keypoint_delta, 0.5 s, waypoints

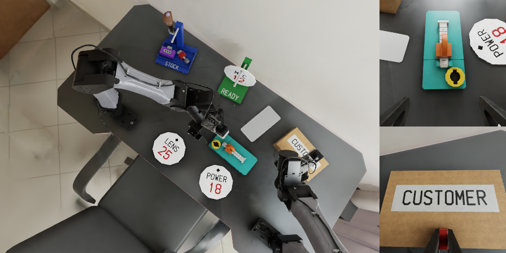R 397 895 44, 55 72 43, 61 0 -79, 10. L 87 879 153, 49 75 -44, -65 -1 -76, 91. Camera 952, 0 98 19, 100 0 0

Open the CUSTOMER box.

R528447520449548451444547458 L501499500494500496501502502
